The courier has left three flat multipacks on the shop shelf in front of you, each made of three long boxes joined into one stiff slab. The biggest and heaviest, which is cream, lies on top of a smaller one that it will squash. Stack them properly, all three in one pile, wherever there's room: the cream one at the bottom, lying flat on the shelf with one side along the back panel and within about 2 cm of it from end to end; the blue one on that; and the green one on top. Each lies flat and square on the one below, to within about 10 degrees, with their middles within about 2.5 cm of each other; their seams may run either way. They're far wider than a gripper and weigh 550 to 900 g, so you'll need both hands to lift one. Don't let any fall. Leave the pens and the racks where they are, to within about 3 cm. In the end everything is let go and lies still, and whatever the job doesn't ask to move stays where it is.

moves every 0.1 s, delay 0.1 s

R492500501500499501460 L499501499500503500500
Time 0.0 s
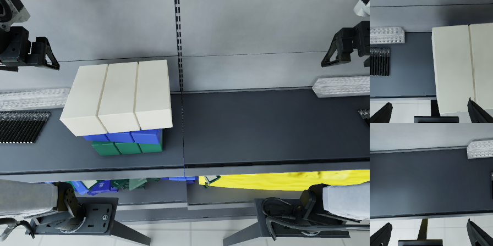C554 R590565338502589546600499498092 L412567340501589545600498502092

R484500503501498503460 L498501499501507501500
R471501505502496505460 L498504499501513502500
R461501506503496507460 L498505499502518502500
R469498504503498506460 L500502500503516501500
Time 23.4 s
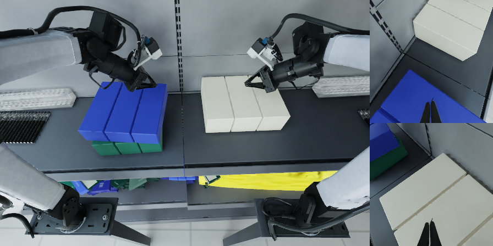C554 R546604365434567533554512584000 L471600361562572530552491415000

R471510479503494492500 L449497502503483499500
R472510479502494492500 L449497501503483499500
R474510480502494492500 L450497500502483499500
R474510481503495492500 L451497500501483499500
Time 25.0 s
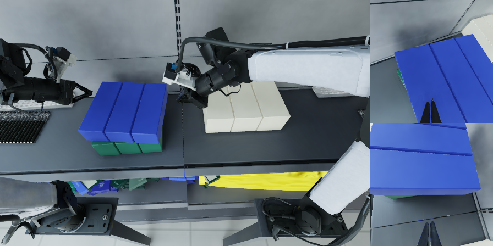C554 R492605349432571518509485598000 L424601354553564556584471453000

R499508504502504494500 L476507501498497503500
R501509505501505495500 L477506502499497503500
R501508505501505495500 L477505503499498504500
R502509505500505495500 L478503503500498504500
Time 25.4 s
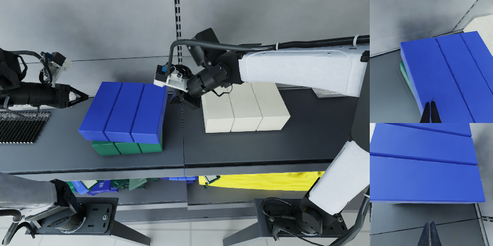C554 R487605347433572518507482598000 L420604352555564554583466456000

R503508505500505496500 L478502504500498505500
R503508506500506496500 L478501505500498505500
R503508505500506496500 L478501505500497505500
R505509506499506496500 L479500505501497505500
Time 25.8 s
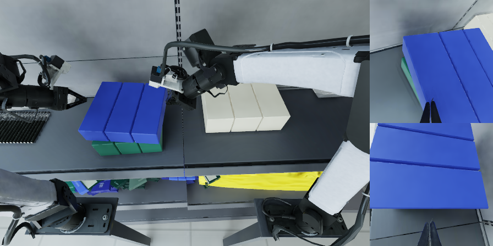C554 R484605347433572518507482598000 L419606351556564553583464456000

R508508507499505496500 L481499505501497505500
R511508508500505496500 L482498505501498505500
R512508507500505495500 L483498505501498505500
R512509507500505495500 L483498505501497505500
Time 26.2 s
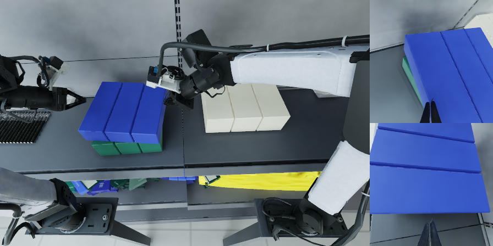C554 R483605347433572518507482598000 L418606351556564552582464456000

R512508507500505496500 L483497505501497506500
R511508506500505496500 L486499504500498505500
R509507504499504497500 L490501502500498504500
R507506501499502497500 L494503501499499503500
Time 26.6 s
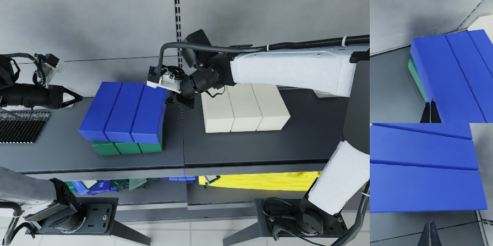C554 R484606348435573520509481598000 L415605353553565554584467457000

R505505500 L497502500
R504503500
R503503500
R502503499
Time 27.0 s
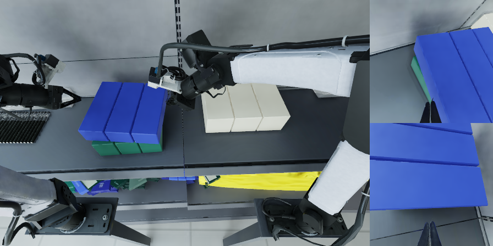C554 R485607348436574521510481598000 L414606353551567554585468458000

R502503499
R501503498
R501502499
hold
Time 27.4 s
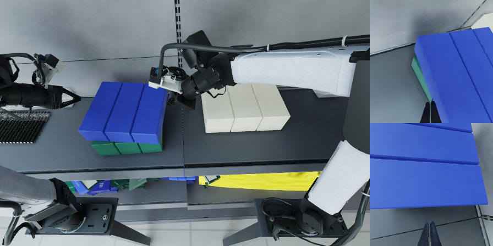C554 R485607348436574521511481598000 L413606353551567554585469458000

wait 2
R500506499498500499540 L499510500497500498500
R500512498497500498540 L497520500495500496500
R498518499496500497540 L498526500493500495500
R498522500496500496540 L501524500493500495500
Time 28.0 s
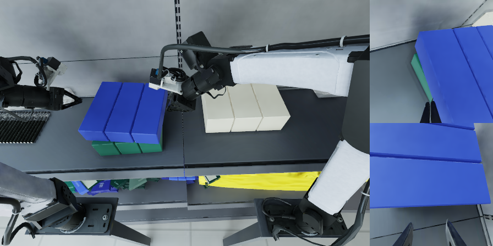C554 R485609348437575520510483598043 L413610353553568551584465460000

R497520500496500497540 L503518500495500496500
R496514501497500498524 L505515500496500497500
R496510501498500498508 L506513500496500497500
R495508501 L507513499496500497500
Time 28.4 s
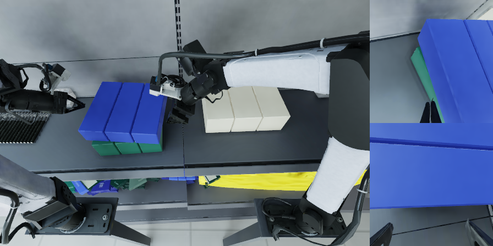C554 R486616348441579516510487599090 L412615353555569547583460462000

R494505502499500499500 L508513498496500497500
R494502502 L508511497496500497500
R493500503 L511511496496500497500
R492498504 L513511496496500497500
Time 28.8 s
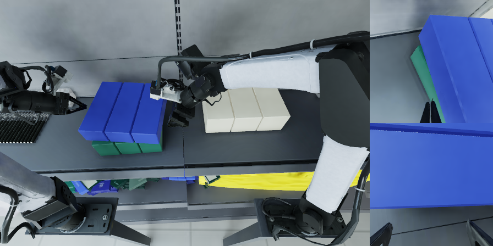C554 R486619347443581514509489599090 L413617354556569546583458463000

R492497504 L513510495496500497500
R492496504 L510511493496500497500
R492494505 L508510493496500498500
R492494505 L508510493497500498500
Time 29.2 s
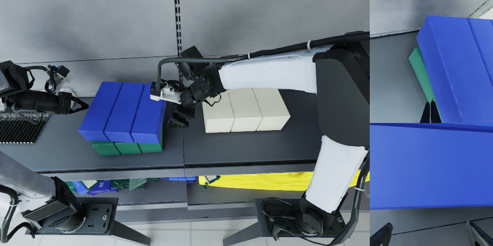C554 R486620347443581514509490599090 L414617354556569546582457463000

R492494505 L508509493497500498500
R493493504 L508509493496500498500
R494493503 L506506495497500498500
R495495501 L503504497
